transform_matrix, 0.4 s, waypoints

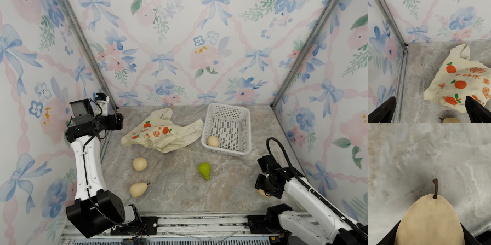R 142 -313 44, 14 -19 -97, -49 -87 10, 61. L 378 408 309, 80 -1 -60, -3 -100 -2, 91. Camera -114 80 865, 64 0 -77, -1 -100 -1
right matrix: 0.862 -0.487 0.139 0.142 -0.459 -0.868 -0.190 -0.313 0.213 0.100 -0.972 0.044; gripper: 0.061
left matrix: 0.596 -0.034 0.802 0.378 -0.040 -0.999 -0.013 0.408 0.802 -0.025 -0.597 0.309; gripper: 0.091

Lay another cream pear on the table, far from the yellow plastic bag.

right matrix: 0.856 -0.491 0.162 0.147 -0.463 -0.867 -0.182 -0.312 0.230 0.081 -0.970 0.043; gripper: 0.056
left matrix: 0.596 -0.036 0.802 0.378 -0.040 -0.999 -0.014 0.408 0.802 -0.024 -0.597 0.309
